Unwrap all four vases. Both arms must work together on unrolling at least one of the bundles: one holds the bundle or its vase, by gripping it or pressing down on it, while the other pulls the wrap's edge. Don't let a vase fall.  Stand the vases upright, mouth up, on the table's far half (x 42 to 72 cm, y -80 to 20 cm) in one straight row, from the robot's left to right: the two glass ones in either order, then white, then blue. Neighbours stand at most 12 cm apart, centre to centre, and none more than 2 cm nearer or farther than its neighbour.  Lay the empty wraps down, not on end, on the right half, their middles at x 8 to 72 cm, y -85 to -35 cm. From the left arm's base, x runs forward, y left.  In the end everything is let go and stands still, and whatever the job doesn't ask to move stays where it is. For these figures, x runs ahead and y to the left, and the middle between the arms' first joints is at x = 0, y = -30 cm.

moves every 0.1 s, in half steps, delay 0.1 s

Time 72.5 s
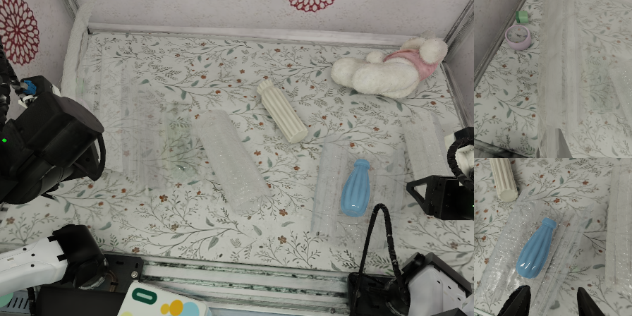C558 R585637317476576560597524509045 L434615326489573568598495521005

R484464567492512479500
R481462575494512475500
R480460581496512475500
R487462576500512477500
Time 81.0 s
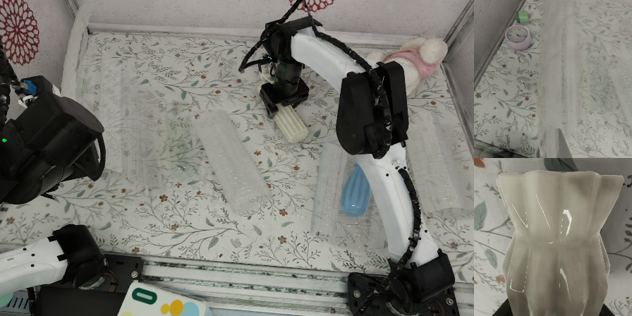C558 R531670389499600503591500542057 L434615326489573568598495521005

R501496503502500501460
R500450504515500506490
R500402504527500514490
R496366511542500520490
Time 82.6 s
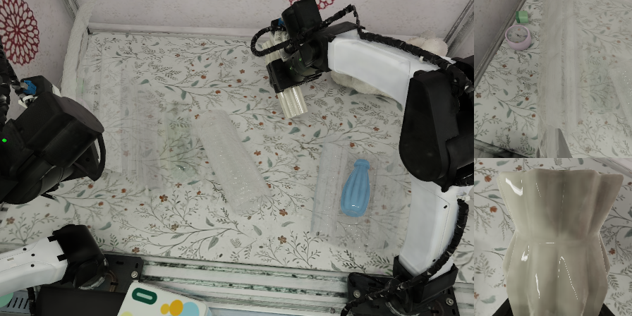C558 R530644395482583554593496537057 L434615326489573568598495521005

R469374584581510532490
R470372575570508527490
R474372564557506525490
R475374566563506528490
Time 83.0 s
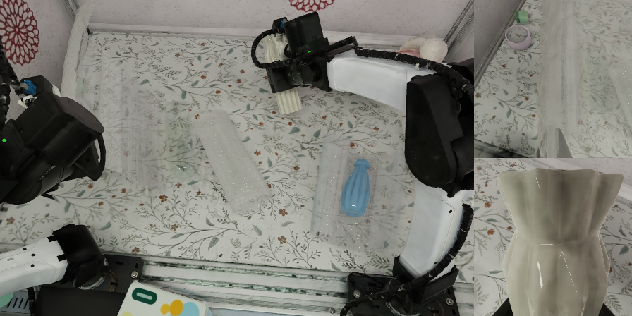C558 R528643401480569569594494533057 L434615326489573568598495521005

R474386571571508530490
R474398575578508532490
R470396582585510534490
R467398587588510536490
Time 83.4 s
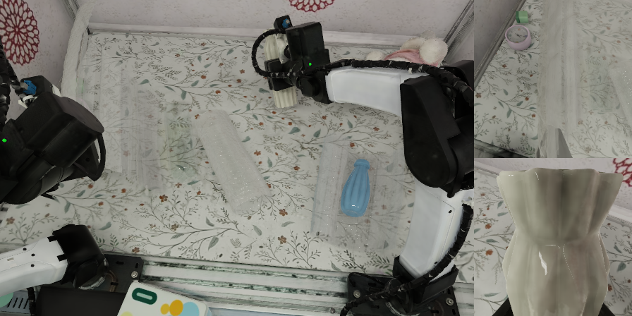C558 R528642405478556580595494530057 L434615326489573568598495521005

R468406586588510536490
R473410577585508534490
R478404573585508534490
R480404565575506530490
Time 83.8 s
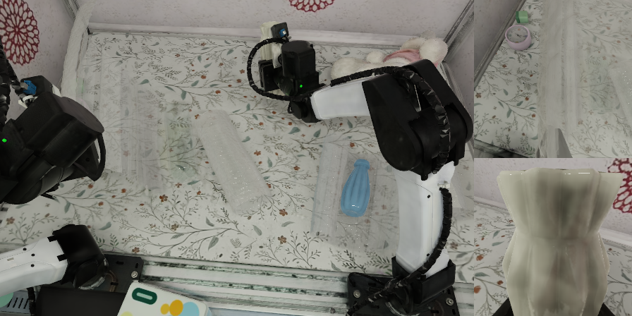C558 R524647415478533592597495525057 L434615326489573568598495521005

R481402563569506529490
R479400562560504524490
R481420556549502520490
R486434547541502517490
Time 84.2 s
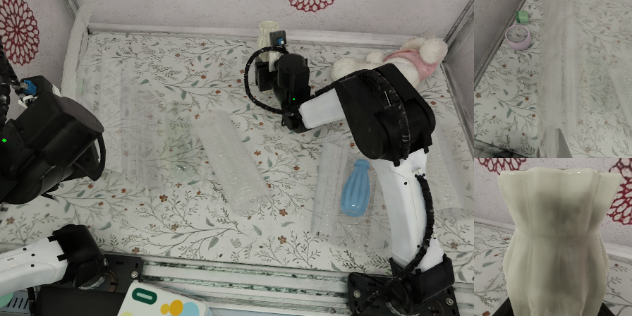C558 R522649423478514597597497522057 L434615326489573568598495521005

R487446541536500514490
R491446532530500513490
R493456524526500511490
R494464518523500509490
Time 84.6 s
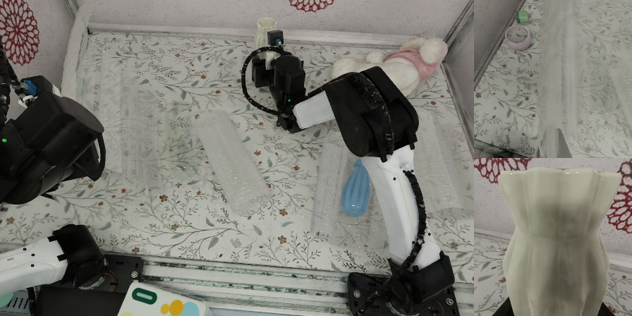C558 R521649426478508597597499522057 L434615326489573568598495521005

R494464518521500508490
R494472515519500507490
R495478513517500507490
R496482511515500506490
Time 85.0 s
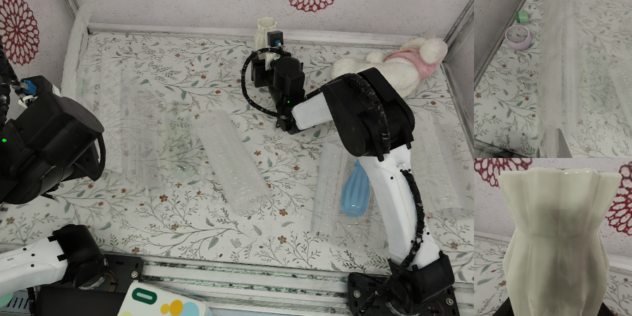C558 R520649427478505597597499522057 L434615326489573568598495521005

R497488512513500505490
R497494512513500505490
R497498512511500504490
R496498511510500503490
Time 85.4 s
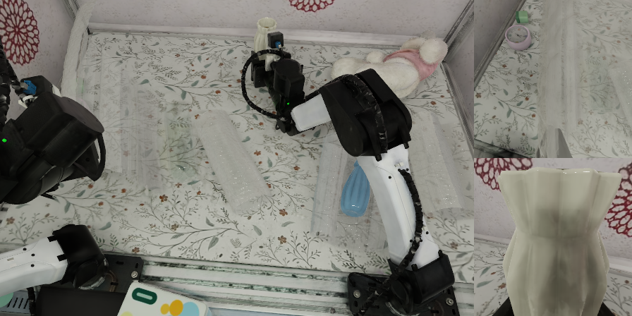C558 R520650427478502597598499522057 L434615326489573568598495521005

R497498510508500502490
R497498510508500502490
R497498510508500502490
R497498510505500503490
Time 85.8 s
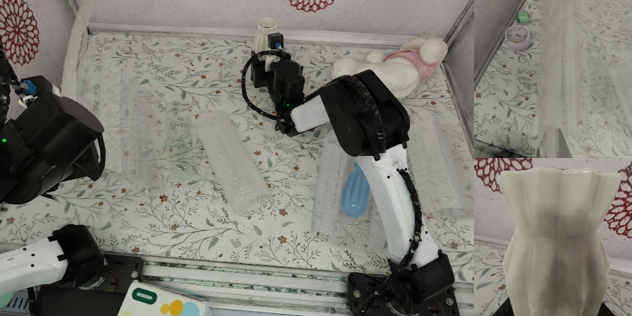C558 R520650427478501598598500522057 L434615326489573568598495521005

R498498511505500503490
R498498508
R498498503
hold
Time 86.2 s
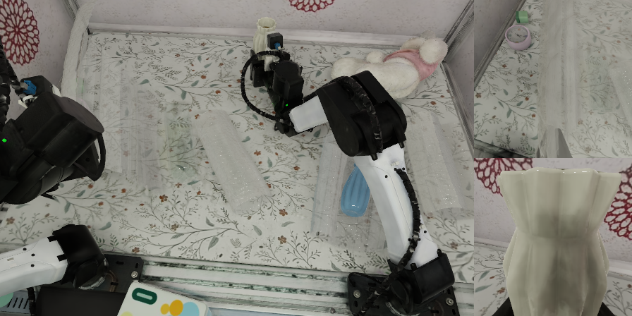C558 R520650428478499597598500522057 L434615326489573568598495521005

hold
hold
R500498500502500501526
R500498500502500501526
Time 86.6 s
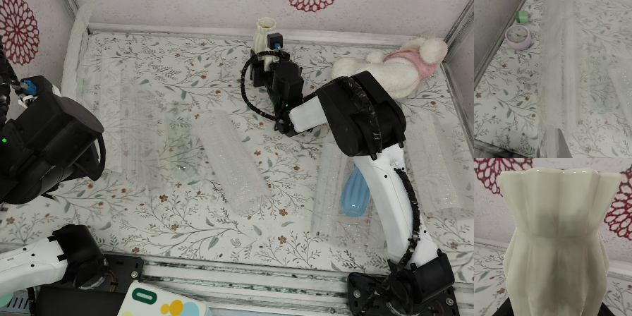C558 R520650428478498597598500522058 L434615326489573568598495521005

R500498500500500500523
R500492500
R499488502
R499488502
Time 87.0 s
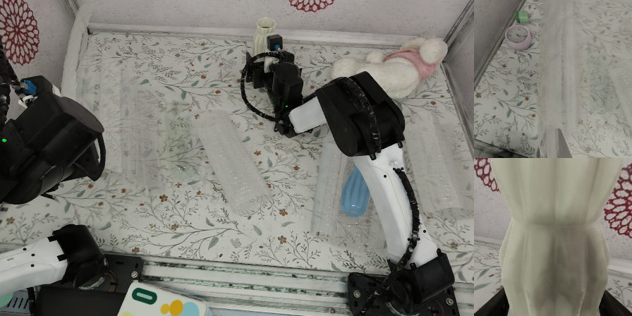C558 R520651428478499598598500522082 L434615326489573568598495521005

R499488502
R505476475
R512462449
R516454437
R517424431505502503500
R514406429509502505500
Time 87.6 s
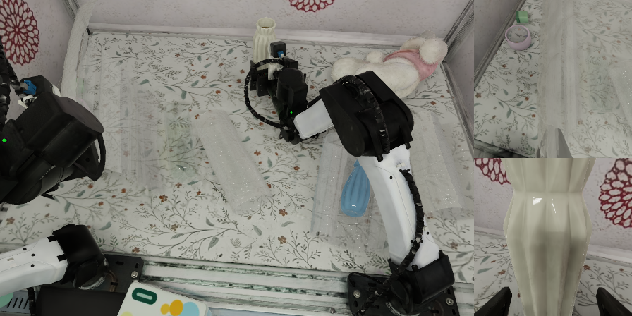C558 R523652422478504598598498522082 L434615326489573568598495521005

R515418432506502506500
R523428430498504503500
R532442426487506502500
R534456427482506499500
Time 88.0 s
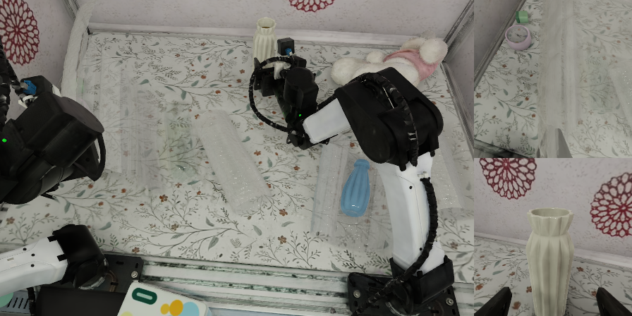C558 R525642412479504598598499521082 L434615326489573568598495521005

R537462426476506497500
R539476423470508496500
R540494424464508495500
R542498420459508494500
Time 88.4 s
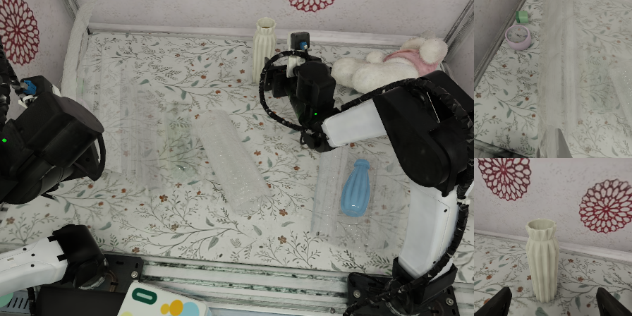C558 R531633401482512598598501518082 L434615326489573568598495521005

R547504416457510493500
R542516425460508493500
R544520422458508492500
R547526416455508490500
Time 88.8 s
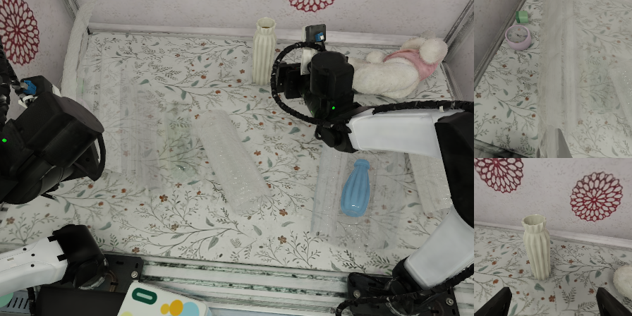C558 R536626391485525596599502515082 L434615326489573568598495521005

R542530425459508490500
R547524421458510492500
R551530414454512491500
R545528424460510493500
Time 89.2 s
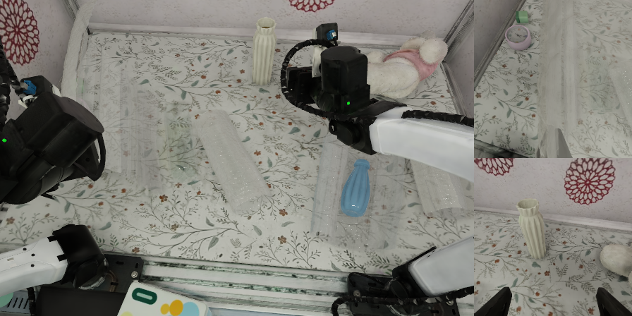C558 R541626382488541591599502512082 L434615326489573568598495521005

R546522418461512495500
R545522415460514497500
R543520419462514498500
R544520414463516499500
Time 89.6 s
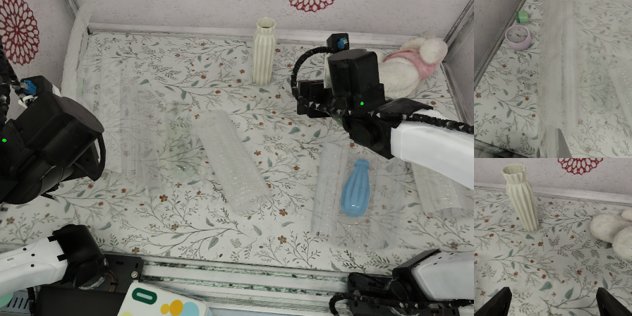C558 R546628370493557582600502507082 L434615326489573568598495521005

R545524408461518500500
R543526412463518499500
R544526410462518501500
R546526406461518500500
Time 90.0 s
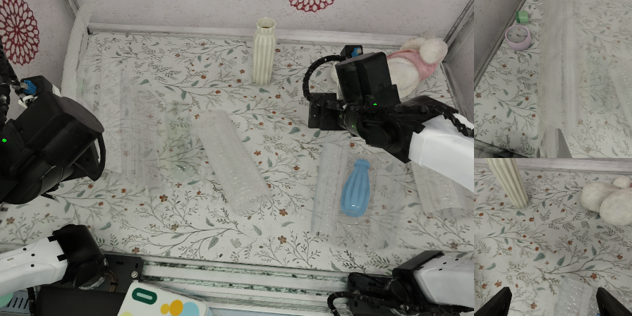C558 R552630359498569572600503500082 L434615326489573568598495521005

R541524411464516502500
R542524406461516503500
R542524402460518504500
R540522410463516504500
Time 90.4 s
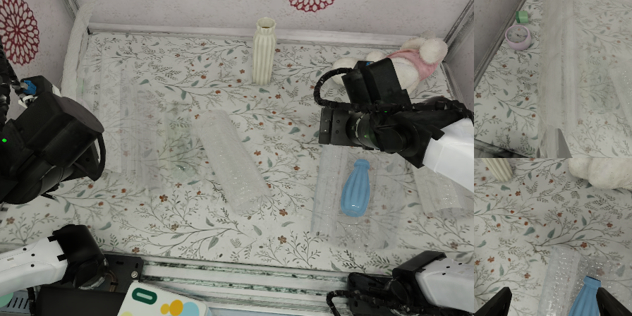C558 R557633348502580560600503492082 L434615326489573568598495521005

R540524405461516503500
R538524404461516503500
R536522407463516504500
R528514428471512502500
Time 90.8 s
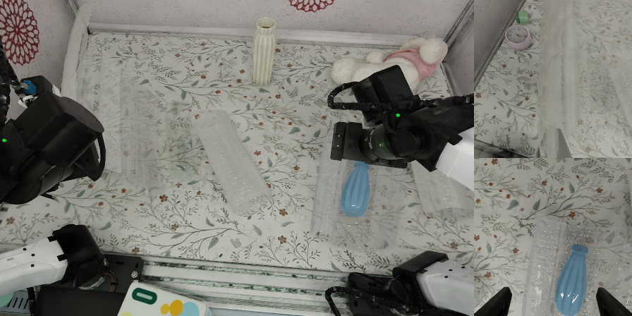C558 R562636337505589546599503484082 L434615326489573568598495521005

R524512435476510502500
R521512441477508500500
R522510443478508501500
R522510448481508500500
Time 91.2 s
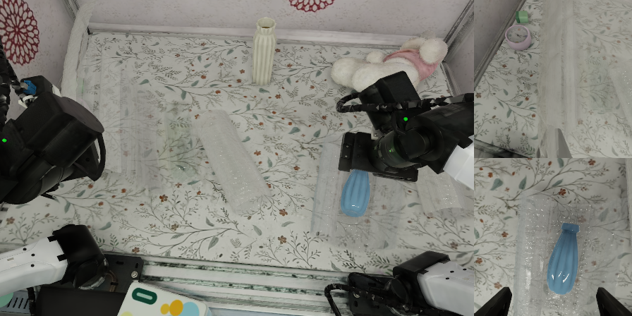C558 R565638329506593536598502479082 L434615326489573568598495521005

R519508453483506501500
R517508456484506500500
R516510458484506500500
R516510458484506500500
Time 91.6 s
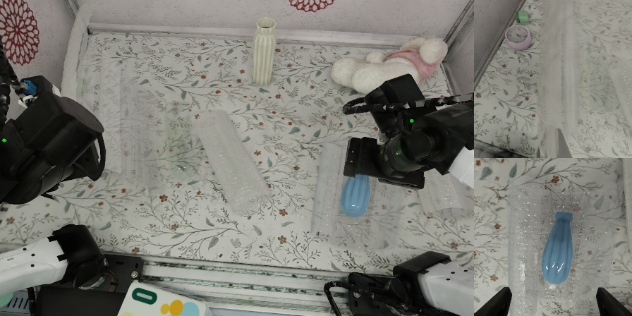C558 R566638326506595531597502477082 L434615326489573568598495521005

R516510458484506500500
R513508461487504499500
R510506467488502500500
R510506471491502499500
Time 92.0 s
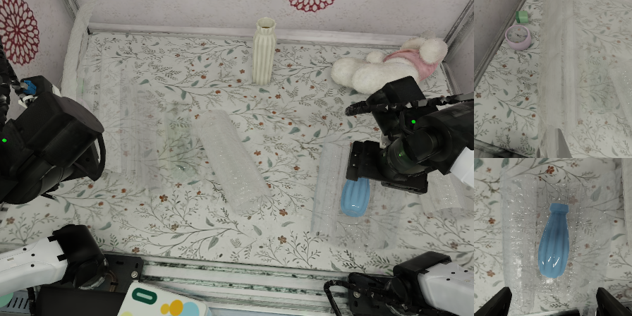C558 R567639324506596528597501475082 L434615326489573568598495521005

R510506476491502499500
R510506476494502499500
R510506476492502498500
R508506479494502499500
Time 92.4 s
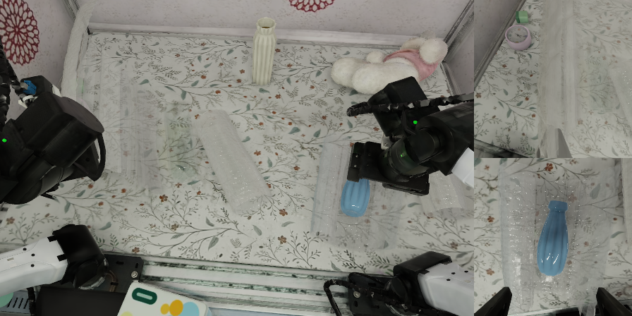C558 R568639323506596527597501474082 L434615326489573568598495521005

R506508482494500499500
R504510489
R501506494
hold
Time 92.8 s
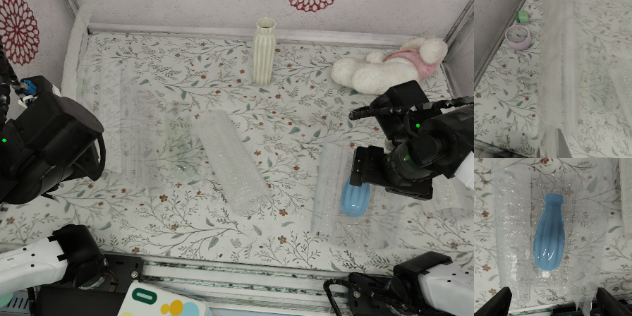C558 R568639320507597525597500474082 L434615326489573568598495521005

hold
hold
R505518512485504505492
R512536523472508509492
R516550532462510513500
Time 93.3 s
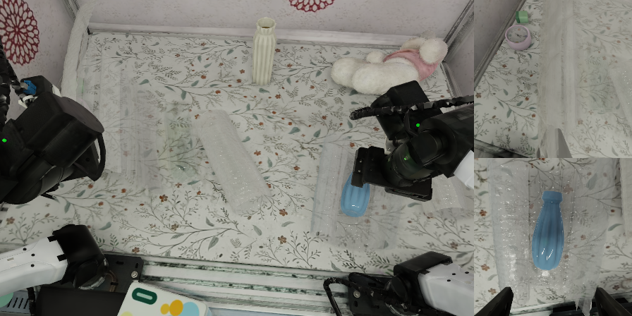C558 R569641320506598521596500471077 L434615326489573568598495521005

R508550542460506516500
R501542545467502520500
R499540546471500522500
R491548534473498519500
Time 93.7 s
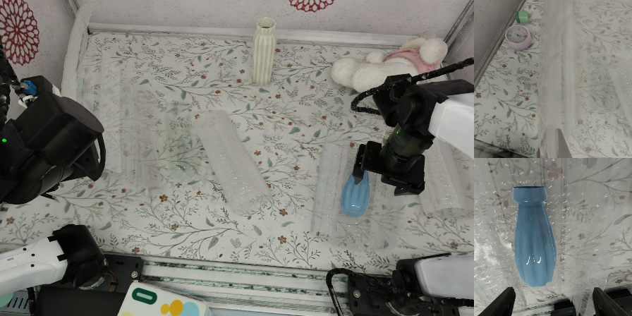C558 R573652324501600494593497463075 L434615326489573568598495521005

R488550523475496518500
R485534517486496512500
R485526517494496510500
R485524517499496506500
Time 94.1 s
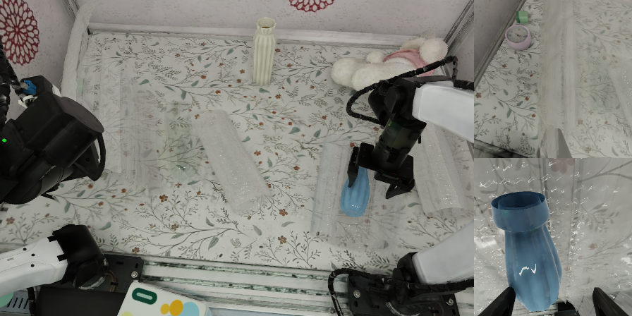C558 R572660326494598480592497462075 L434615326489573568598495521005

R486528512497496505500
R488524509496496502500
R490522506
R490520501
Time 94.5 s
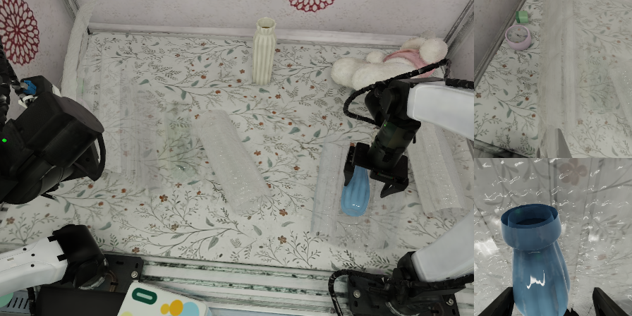C558 R571663328493598480592499462075 L434615326489573568598495521005

R489524498
R490526497
R489526498
R489520498
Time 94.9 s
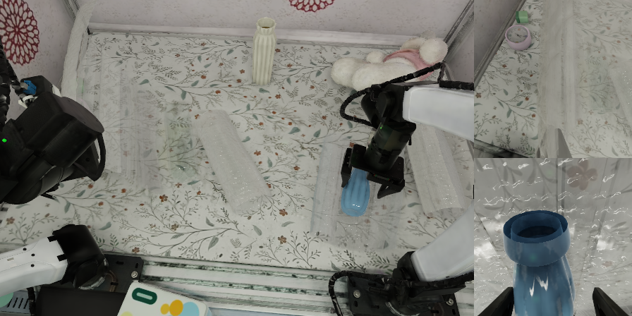C558 R571665329493598480593499463075 L434615326489573568598495521005

R489514498
R492510498
R493508496
R494508494
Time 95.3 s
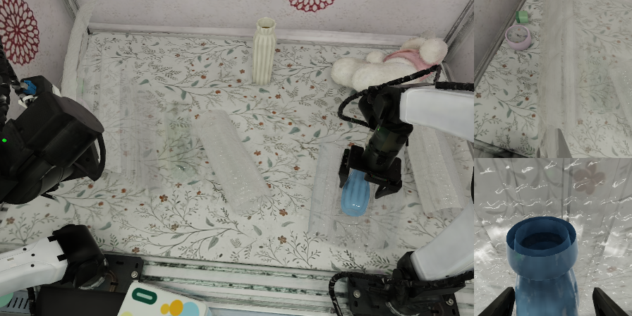C558 R570667329493598481593499463075 L434615326489573568598495521005

R494508494
R494506494
R496504495
hold
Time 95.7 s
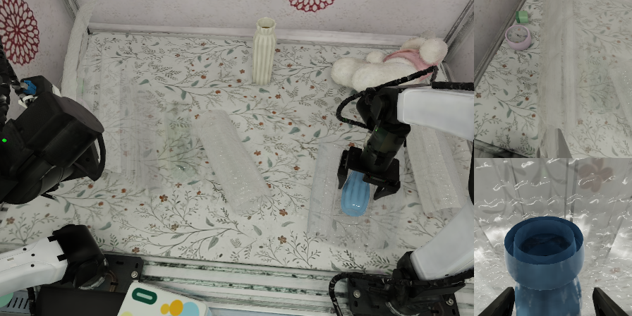C558 R569667329493598479593499463075 L434615326489573568598495521005

hold
hold
hold
R501500498499500502460
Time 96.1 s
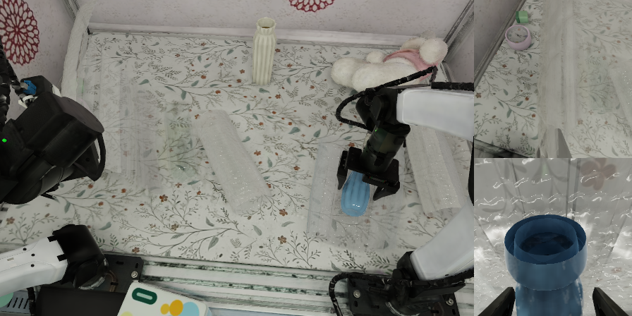C558 R569668329493597479593499463075 L434615326489573568598495521005

R501500498499500502460
R503500499500500500460
R503500499500498500460
R503500499500500500460
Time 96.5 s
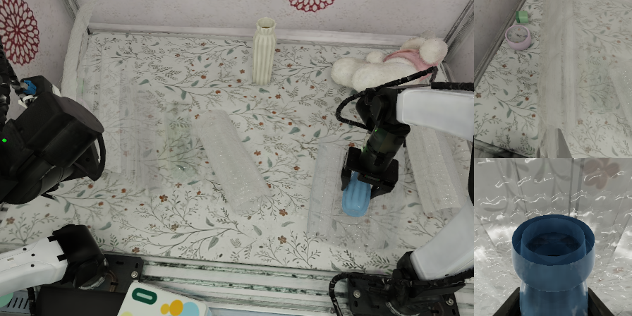C558 R569668329492597479593500463057 L434615326489573568598495521005

R504454500512500495490
R503406502525500489490
R501368510536498486490
R499348518542498483490
R491370543545498483490
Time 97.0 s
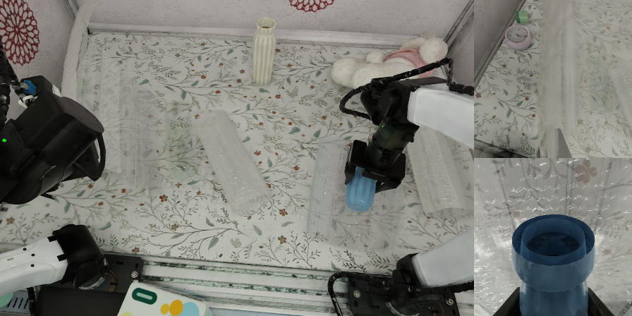C558 R568656329495599490594502465057 L434615326489573568598495521005

R485396561545498483490
R481426575543498486490
R479438590545498487490
R480444593546498490490
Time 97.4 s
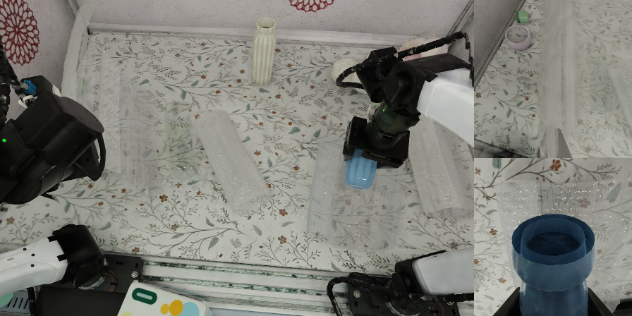C558 R565643336501600508595501469057 L434615326489573568598495521005

R476446604549498492490
R473446609551498493490
R473446609551498493490
R471440615555496493490
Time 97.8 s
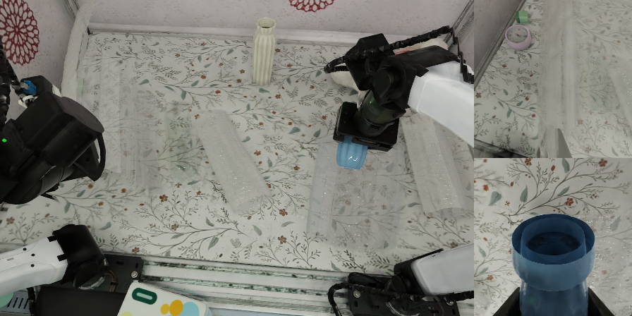C558 R561640346505597523596501473057 L434615326489573568598495521005

R468436621557496494490
R470434617556496496490
R469434623559494495490
R469436628560492493490
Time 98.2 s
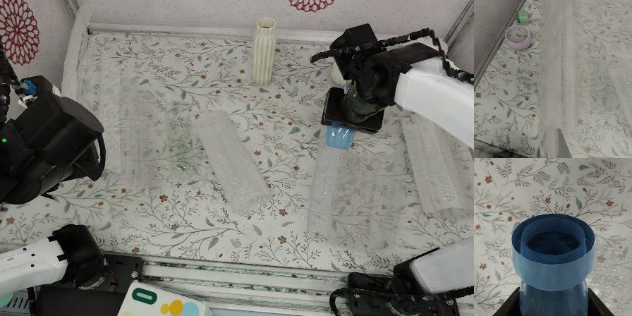C558 R557638357507592539597503476057 L434615326489573568598495521005

R472436623558492492490
R471442627560492493490
R475444632563492495490
R479448627563492495490
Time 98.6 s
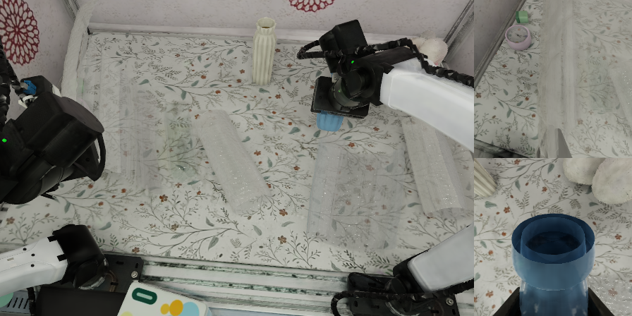C558 R554637370508584554598502481057 L434615326489573568598495521005

R480456625561492494490
R482462624561492494490
R485460619559494495490
R484456621560494496490
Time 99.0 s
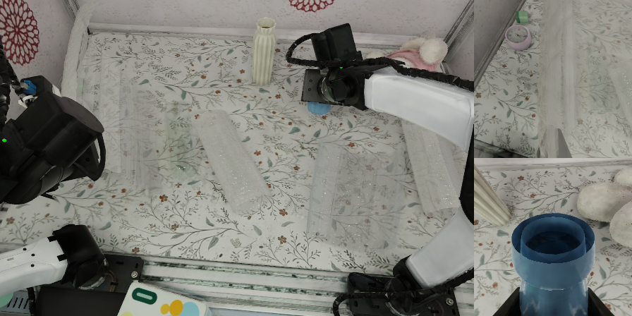C558 R551640384507573568599502488057 L434615326489573568598495521004

R487448625565494496490
R490444619564494498490
R491444618565494496490
R490442619565494496490
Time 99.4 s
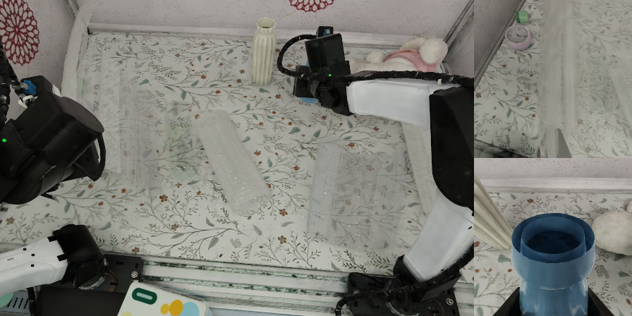C558 R548645397505561579600501493057 L434615326489573568598495521004

R489438612564496498490
R490438611561496499490
R488426614562496502490
R488424607558498504490
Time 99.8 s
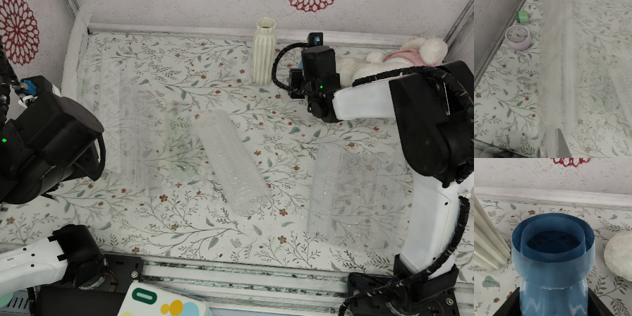C558 R547653409504550586600497497057 L434615326489573568598495521004

R490432592551498507490
R491444574543498507490
R494452566538498506490
R495454560535500507490
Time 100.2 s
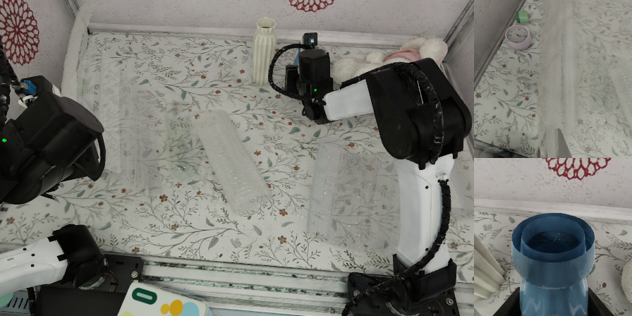C558 R546658418503542591600497498057 L434615326489573568598495521004

R495454555533500508490
R497450545528500507490
R499458534525500505490
R500468528521500503490
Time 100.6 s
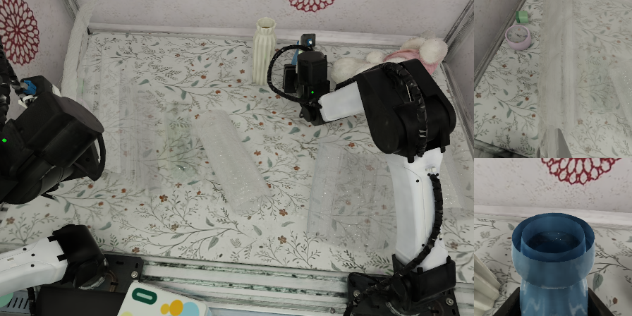C558 R546659422502536593600498498057 L434615326489573568598495521004

R499468525521500503490
R499474525519500504490
R501480522515500502490
R499484521514500504490
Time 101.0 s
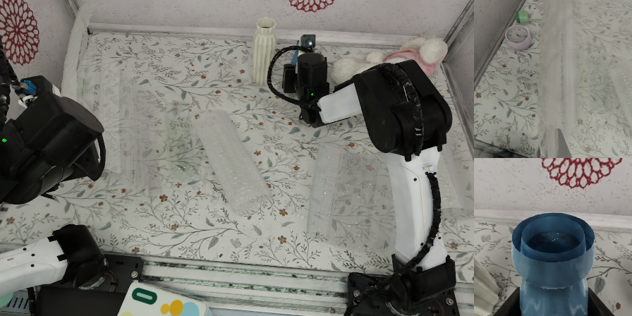C558 R546659423502533594600499499057 L434615326489573568598495521004

R500490519512502503490
R501496517511502502490
R503502515509500501490
R502500513509500501490
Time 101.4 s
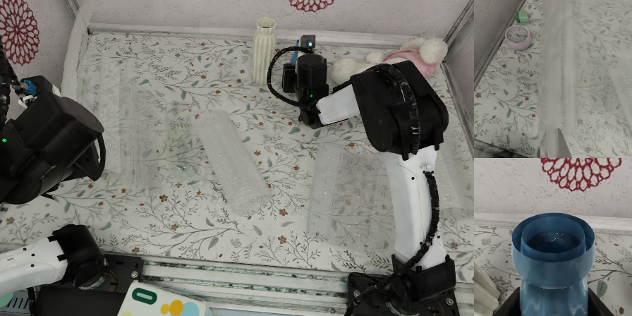C558 R545660424501531595600500499057 L434615326489573568598495521004

R503500511506500501490
R503500511
R504500509
R504500509
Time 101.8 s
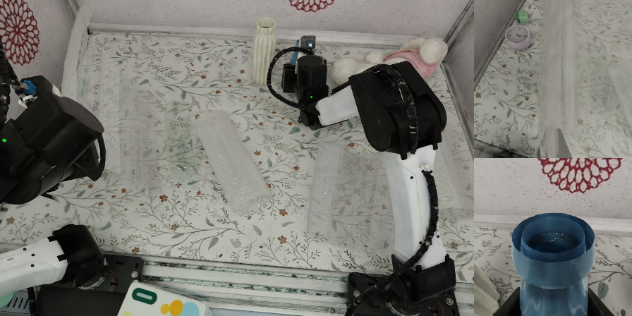C558 R545660424501529596600500499057 L434615326489573568598495521004

R504500509
R504500509
R503500506
R502500504
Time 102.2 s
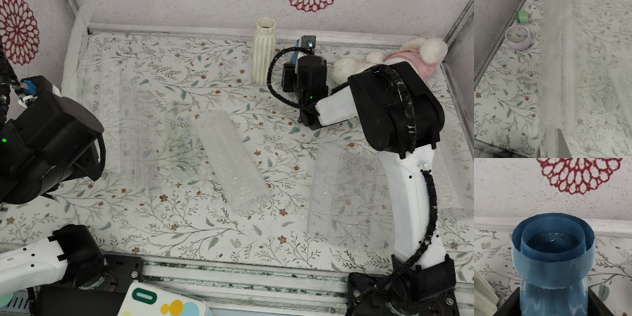C558 R546660425501528596600501498057 L434615326489573568598495521004

hold
hold
hold
R502500501499500497516
R500502500498500499516
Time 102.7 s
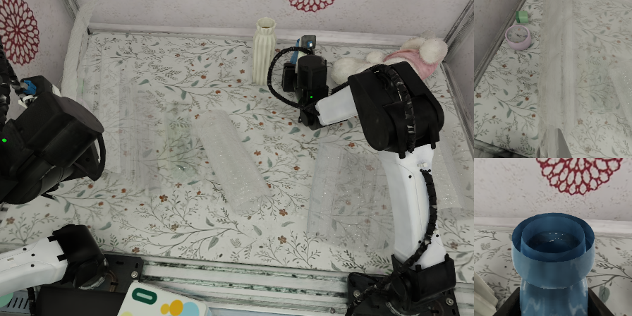C558 R546660426501528596600501499057 L434615326489573568598495521004

R500500500500500500514
R497488501
R495474504508500502500
R495474504508500502500
